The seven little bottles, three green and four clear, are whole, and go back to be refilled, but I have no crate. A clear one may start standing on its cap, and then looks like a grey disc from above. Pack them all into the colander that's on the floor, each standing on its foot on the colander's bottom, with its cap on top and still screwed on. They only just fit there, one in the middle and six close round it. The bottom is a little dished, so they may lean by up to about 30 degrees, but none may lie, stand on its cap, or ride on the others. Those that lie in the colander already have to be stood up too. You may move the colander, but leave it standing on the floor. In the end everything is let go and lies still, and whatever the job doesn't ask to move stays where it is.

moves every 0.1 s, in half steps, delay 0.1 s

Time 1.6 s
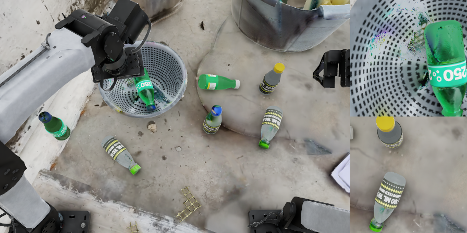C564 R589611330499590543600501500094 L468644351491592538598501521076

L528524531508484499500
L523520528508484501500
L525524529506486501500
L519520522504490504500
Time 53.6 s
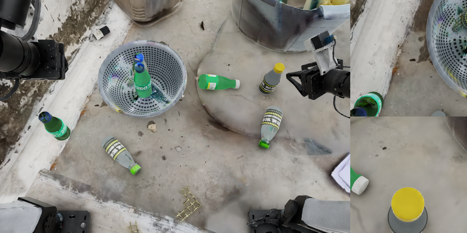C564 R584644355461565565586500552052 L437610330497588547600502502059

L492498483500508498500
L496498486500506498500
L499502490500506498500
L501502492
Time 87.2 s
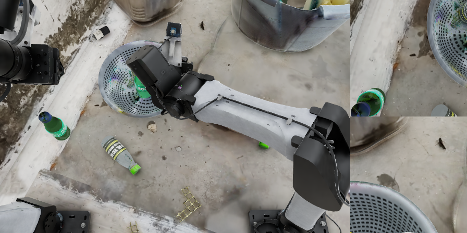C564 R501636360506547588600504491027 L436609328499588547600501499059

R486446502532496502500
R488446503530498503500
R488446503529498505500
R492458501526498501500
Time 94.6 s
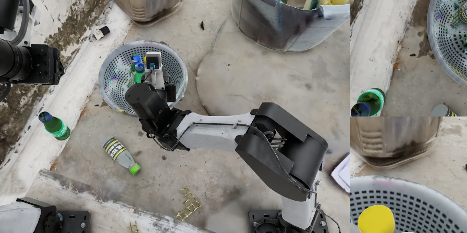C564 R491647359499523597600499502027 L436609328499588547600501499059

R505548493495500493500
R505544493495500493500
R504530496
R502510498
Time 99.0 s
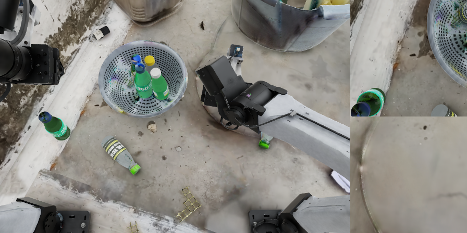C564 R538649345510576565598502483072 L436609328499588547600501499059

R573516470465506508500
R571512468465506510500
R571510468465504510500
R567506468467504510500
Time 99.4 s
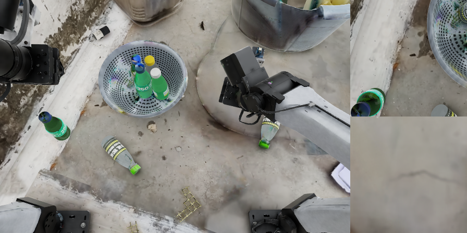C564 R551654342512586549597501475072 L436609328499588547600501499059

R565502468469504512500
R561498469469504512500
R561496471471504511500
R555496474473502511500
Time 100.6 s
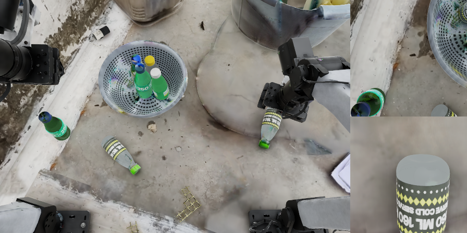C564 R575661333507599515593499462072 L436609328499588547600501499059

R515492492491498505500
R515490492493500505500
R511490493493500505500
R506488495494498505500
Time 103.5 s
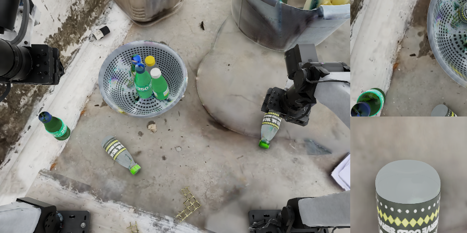C564 R578669332504599512593500463072 L436609328499588547600501499059

R502556500
R502550500
R502546498
R501546494494500499500
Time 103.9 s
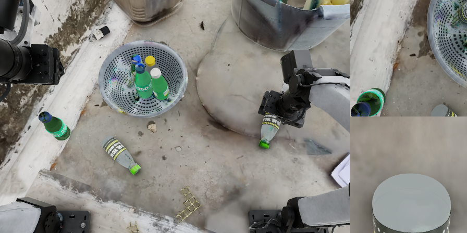C564 R578673334504599513593501463072 L436609328499588547600501499059

R501544492494500499500
R503544490492500499500
R503542488492500499500
R503538488492500499500
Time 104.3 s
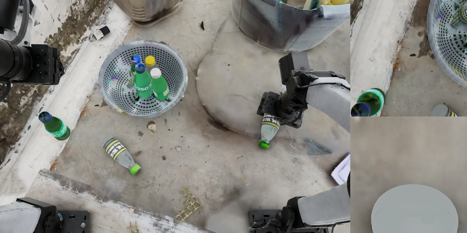C564 R578676335504599514593501463072 L436609328499588547600501499059

R502534484492500499495
R502530484492500499495
R502528484492498499490
R502528482492498499490
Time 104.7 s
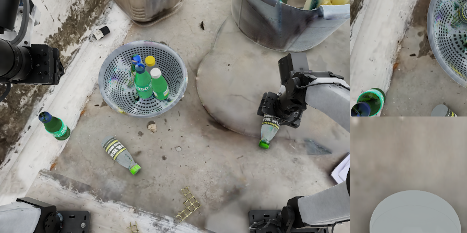C564 R578677335504599514593501463066 L436609328499588547600501499059

R500528482492500499490
R500524484492500499490
R501514492496500500490
R500504498500500500490
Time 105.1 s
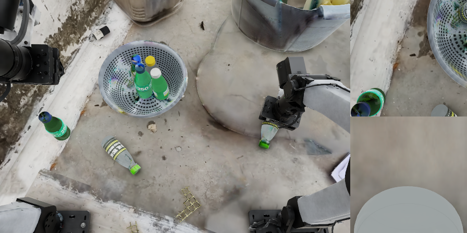C564 R578680333505599510593499464049 L436609328499588547600501499059

R500500500500500500490
R500500500500500500490
R500500500500500500490
R500500500500500500495
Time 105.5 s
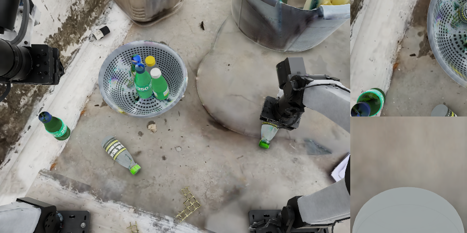C564 R578680333505599510593500464046 L436609328499588547600501499059

R500500500500500500495
R500500500500500500495
R500500500500500500505
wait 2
R500478500 L510500497506506497495
R500454498 L518500496509512495495
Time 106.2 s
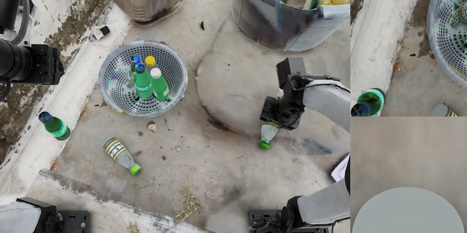C564 R578680333505599510593500464046 L436609328499588547600501499058

R492428499498502502500 L529500493515518492494
R484402502501504506500 L538494494519524488500
R462400502499510512500 L546492497523530487500
R443412490494516519500 L546492501522530485500
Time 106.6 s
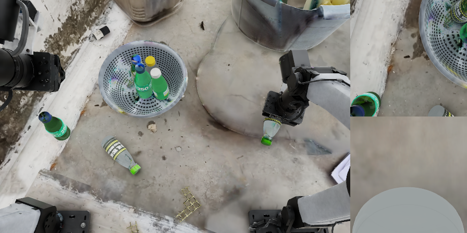C564 R578671335504599511592501462046 L439610326506585552600498492052

R425432478487518526500 L548494501524532485500
R416444473483520528500 L551492502524532485500
R417450475483524528500 L552490500526532485500
R415452479483524528500 L555486502526532485500
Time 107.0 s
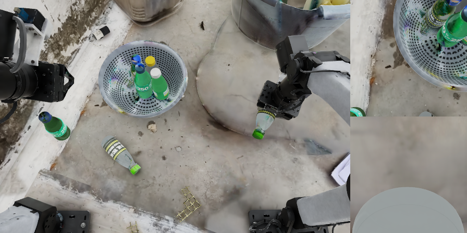C564 R569664333495600507589508456046 L444612325516581557598494481052

R415458481481526530500 L552486500526532485500
R413462482479526531500 L552486500526532485500
R413462482479526529500 L552486500526532485500
R411460482479524529500 L554486498528534485500
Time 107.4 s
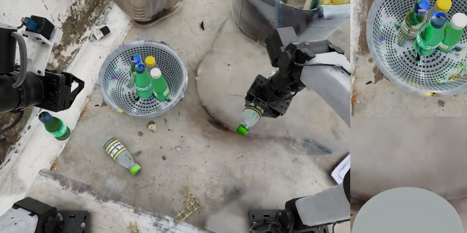C564 R557659332483598502583515446046 L449612324528574561594491468052

R412458484481524528500 L554484498528534483500
R414458484479524529500 L554484496528534483500
R414458484479524529500 L554480496528534483500
R414456486479524529500 L556480496528534485500
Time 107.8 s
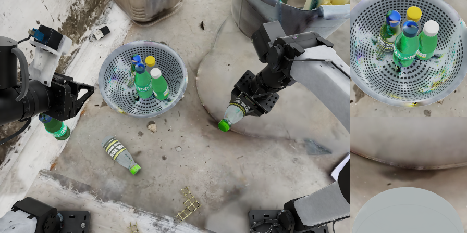C564 R544654331469595497573522436046 L456613322542565563588489453052

R412456486477524529500 L554480494530534484500
R412454486477524529500 L553480492530534484500
R412452488477524529500 L551480490530534482500
R412450488477524529500 L553476490530534482500
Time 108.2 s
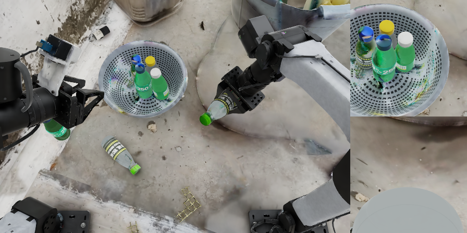C564 R532650330458590493563524427046 L461614321554556563580489441052

R412448490477522531500 L553476488530534482500
R411448492477522531500 L553476486532534484500
R411446494477522531500 L551476484532534484500
R409444498479520531500 L550476482532534484500
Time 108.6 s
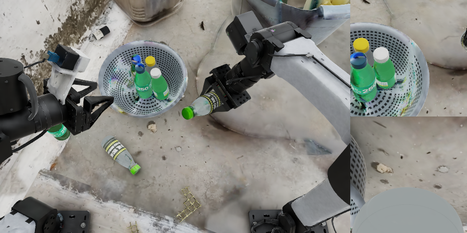C564 R521645329447584489552523418046 L467615319565547560571491430052

R434454500485516524500 L539474488527526487500
R437454499484514522500 L537474488525526487500
R441456499484512522500 L533474488525524487500
R439454499486510522500 L532480484523524487500
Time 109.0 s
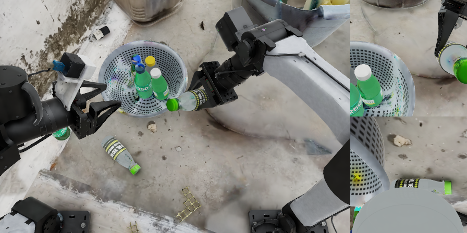C564 R514641329440579488544521413046 L471615318572540557564493424052

R451462497490506517500 L526480485519520490500
R458464499492506515500 L524476485519518490500
R460466499492506515500 L523478487519516492500
R460466499494504515500 L520482486517516492500
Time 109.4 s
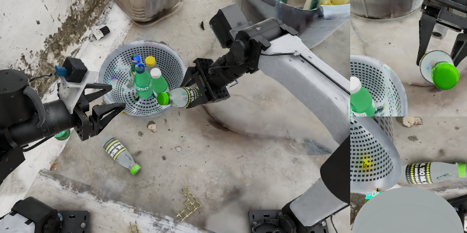C564 R508638329435575488539519410046 L473614317577533554559496419052

R462466498494504515500 L521484488515516492500
R464466498494502515500 L519484488515514492500
R464466498494502515500 L519484488515514492500
R464466498496502515500 L519486486513514494500
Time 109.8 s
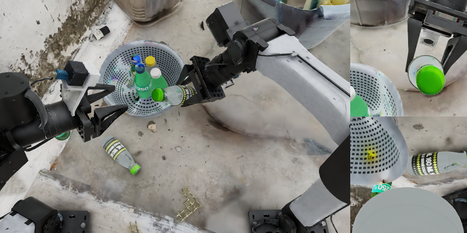C564 R505636329432572488535518408046 L475614316579531553556497417052

R468470498495500513500 L517484488513514494500
R473472497497500510500 L513484488511512495500
R477474497499498508500 L511488491509510495500
R479476496499498508500 L509490491508508497500
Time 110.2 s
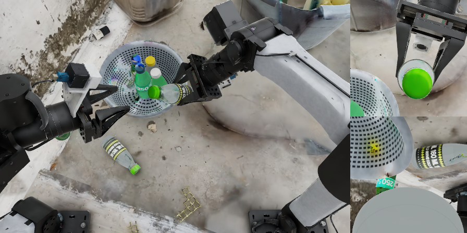C564 R504636329430571488534517407046 L476614315581529551554498416052

R481476496501496508500 L509490493508508497500
R481478496501496508500 L507490493508506497500
R485480496501498508500 L507492493508506497500
R489488495 L505494493506504497500
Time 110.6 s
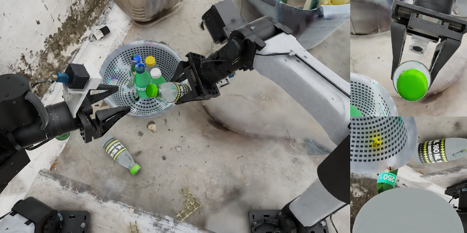C564 R502634329429569487534518408046 L476613315582527550552499415052

R496494498 L504494496
L502496500
hold
hold
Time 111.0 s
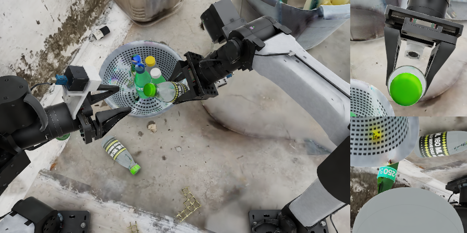C564 R501633329428568487534518408046 L477612314583525550551501414052

hold
hold
L524510513500496504500
L543518523501492506500
L548518531503490506500
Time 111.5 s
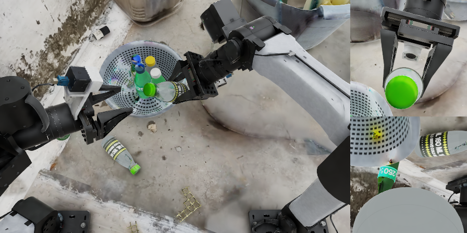C564 R501633329428568487534518408046 L481612313585525547548503412052

L535518544502484504500
L523508546502482500500
L518496538504484498500
L516494532504488496500
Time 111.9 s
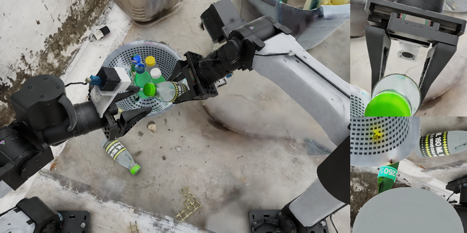C564 R501633329428568487534518408046 L488617318582529549550504414052

L513494529502490496500
L513492525502492496500
L513492523502492496500
L511490523502492496500
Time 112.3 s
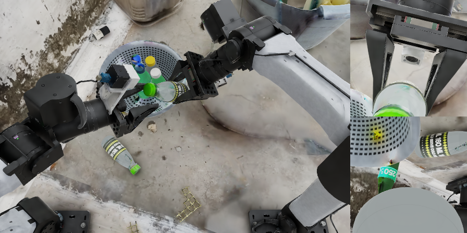C564 R501633329428568487534518408046 L490619320582529550551504414052

L506488519502492496500
L504486518500492496500
L504486516502494496500
L504486516500494496495
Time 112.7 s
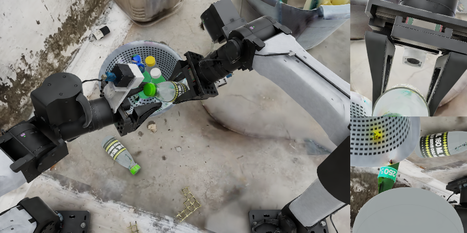C564 R501633329428568487534518408046 L491620321581528551552504415052

L502484514502494496495
L499482512502494496490
L499480512502494496490
L501482510500494496490
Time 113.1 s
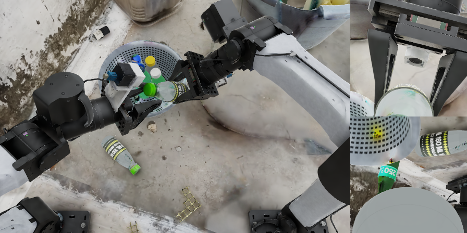C564 R501632329427568487534519408046 L491620322580528552553505415039

L503482506500496496490
L502484504500498496490
L504484502502502496490
R500504502 L506486499502502496490
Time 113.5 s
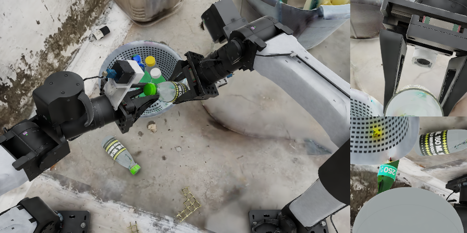C564 R501632329427567487534519408046 L491619323579529554555504417029

R500504502 L506486499502502498490
R500504500 L504486498502502498495
R500504500 L504486498504502498495
R500504500 L504488498504502496495
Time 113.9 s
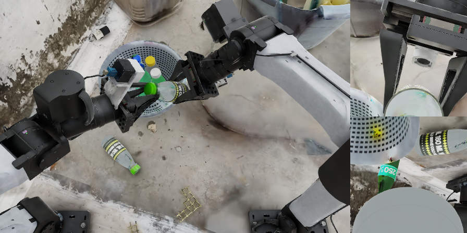C564 R501632329427567487533518408046 L491619323579529554555503417029

R500504500 L504488498504502496505
R500504500 L504488498
R500504500 L504488498
R500504502 L504488498
R500504502 L504488498
R500504502 L504490498
L504490500
R500504502 L504490500
R500504502 L502490498
L502490500
L502490500
L502492500
R500502500500498498520 L502492500
R500502500500498498520 L502492500
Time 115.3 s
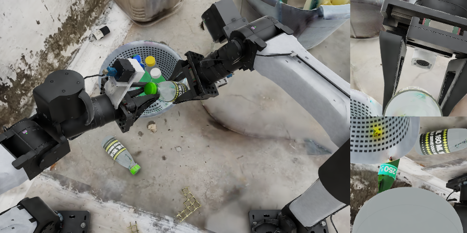C564 R501632329427567487533519408049 L491619323579529553555503417029

R500504500500500498513 L500494500
L487516508495494507500
L483542510487490514500
L483552510484490516500
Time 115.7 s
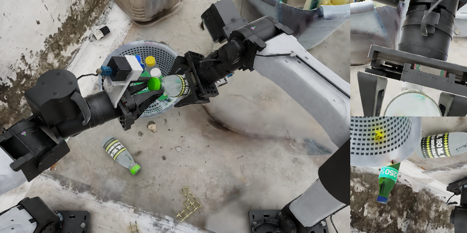C564 R501632329428568488533519408065 L494611322584518551551506414029

R514486500 L485552508484492516500
R530470503 L487550508484492516500
R547452507 L489544505487494514500
R555438510 L493536505489496511500
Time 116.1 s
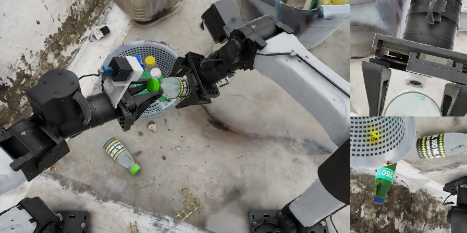C564 R503632329429569487534518408065 L493614322583522552552505415029

R565436507500498502495 L483522514491498513500
R570438498500494500495 L477508525492498517500
R577450491504490496500 L468492534495500523500
R583460487509488491500 L467482532495506525500
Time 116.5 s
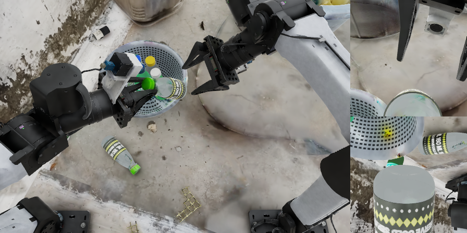C564 R512622333429570490534522408061 L489617327578531555557504418029

R581476483513484488500 L463490528493510529500
R576484481518482484500 L463500526489514531500
R573490484522482483500 L460508523488514532500
R569490484524482483500 L460508519488516532500
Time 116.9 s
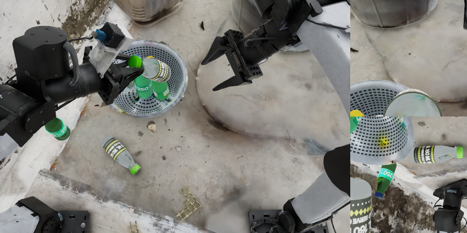C564 R524620332434575490542526413061 L481612337571543556558511419029

R569488486528482483500 L458508517485516530500
R567484484530480482500 L456504517485516530500
R565482485532480482500 L454506519485518528500
R565486485530480480500 L454510517485518528500
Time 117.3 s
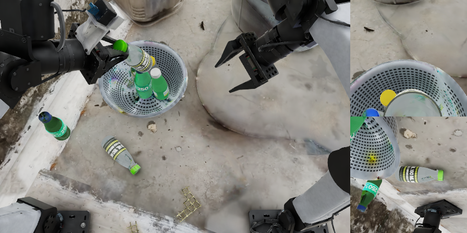C564 R533621332442581494553532421061 L471609345564556554555516418029

R565488485530482480500 L454516517483518528500
R565492485528482481500 L457520515481520528500
R565494485526482481500 L462528516479522527500
R563492487526482479500 L464538518477522525500
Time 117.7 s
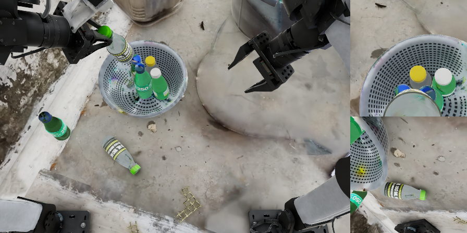C564 R541621332449586500562537431061 L462609353556567548550519415029

R563492487526480479500 L480560514472524523500
R563492487526480479500 L491574513470524523500
R565490487526480479500 L507588507470524522500
R563488487526480479500 L513592507472522519500
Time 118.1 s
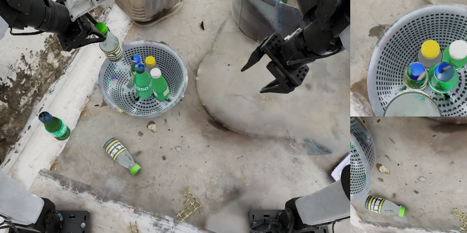C564 R548621332456590505571537440061 L459616359551577537541516410029

R563486487526480477500 L516590502474520517500
R561486487524480477500 L521586504474520515500
R563486487524480477500 L522580501475518513500
R563486487524480477500 L518580500477518511500
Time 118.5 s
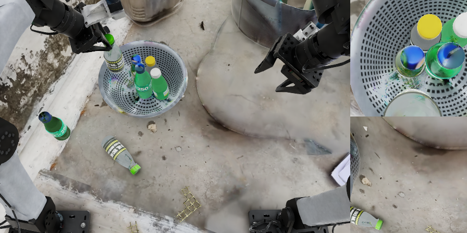C564 R556620332466593512581536453061 L460631363545586523533507406029

R563484487524480477500 L513556490483514508500
R561482487524480477500 L511532487488510503500
R559482489523480475500 L512510485492508501500
R559482489523480475500 L514502484494506499500
